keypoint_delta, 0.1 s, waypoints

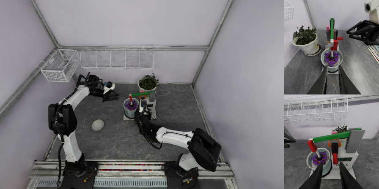R -1 670 458, -8 18 98, 99 7 7, 40. L -173 663 539, 92 39 5, 5 1 -100, 24. Camera 886, 0 77 64, 100 0 0

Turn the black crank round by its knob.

R504509472514514501506508497 L500501499501498507500498498
